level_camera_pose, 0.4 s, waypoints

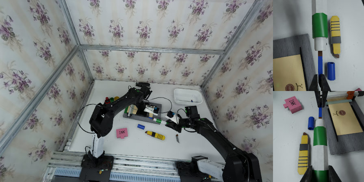R 224 754 352, -70 66 28, 37 0 93, 24. L 87 749 407, 44 88 -17, -38 0 -93, 6. Camera 889, 1 76 65, 100 -1 0
R556689338430566528537500593024 L522687352544588483462500407006

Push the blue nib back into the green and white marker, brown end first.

R556688338430565528537500593013 L524687351545588482462501407003
